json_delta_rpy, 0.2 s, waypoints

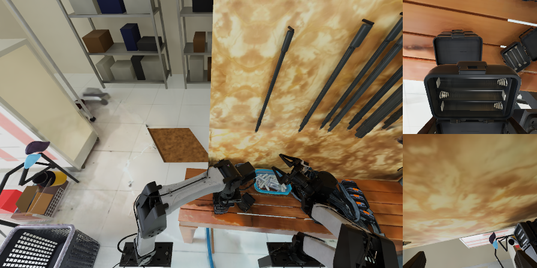R 325 -279 204, 83 56 -6, -15 12 -98, 87. L 174 -26 156, 4 -7 -100, 8 -99 7, 61. Camera -79 67 854, 67 1 -74, 0 -100 -2

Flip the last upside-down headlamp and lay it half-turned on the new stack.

{"right": {"position": {"x": 0.1, "y": -0.1, "z": 0.4}, "rotation": {"roll": 0.0, "pitch": -0.1, "yaw": -0.1}}, "left": {"position": {"x": -3.8, "y": 11.4, "z": -11.3}, "rotation": {"roll": 4.2, "pitch": 1.3, "yaw": 0.0}, "grip": 0.53}}
